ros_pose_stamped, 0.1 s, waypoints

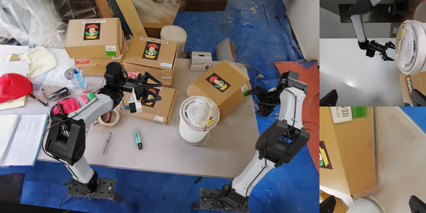R 434 -428 148, 33 25 -91, -71 -57 -41, 94. L 345 29 307, -15 -99 0, 1 0 -100, 94. Camera -81 -5 916, 50 3 -86, 9 -100 2
right_pose: {position: {x: 0.4336, y: -0.4285, z: 0.1481}, orientation: {x: -0.882, y: 0.422, z: -0.095, w: 0.187}}
right_gripper: {position: 0.0944}
left_pose: {position: {x: 0.3445, y: 0.0289, z: 0.3071}, orientation: {x: -0.056, y: -0.704, z: 0.706, w: 0.050}}
left_gripper: {position: 0.0939}

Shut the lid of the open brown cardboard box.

right_pose: {position: {x: 0.4318, y: -0.4264, z: 0.1564}, orientation: {x: -0.879, y: 0.424, z: -0.099, w: 0.195}}
right_gripper: {position: 0.0943}
left_pose: {position: {x: 0.3453, y: 0.0291, z: 0.3067}, orientation: {x: -0.057, y: -0.704, z: 0.706, w: 0.051}}
left_gripper: {position: 0.0946}
